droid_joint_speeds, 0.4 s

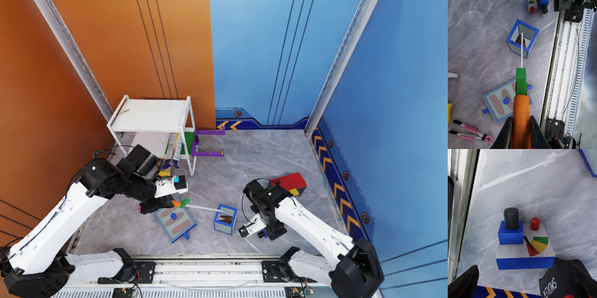R joints 36 67 49 -73 9 -81, 150 -229 106, 10 -13 -99, 89 45 3, 95. L joints -39 72 89 -86 19 39, 154 112 282, 8 -46 -89, -99 -17 0, 18. Camera -125 -63 879, 64 0 -76, -1 -100 -1

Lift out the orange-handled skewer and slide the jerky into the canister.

[0.12, 0.11, -0.01, 0.01, 0.03, 0.03, 0.02, 0.00, 0.00, -0.01, 0.00, 0.00, 0.00, 1.00]
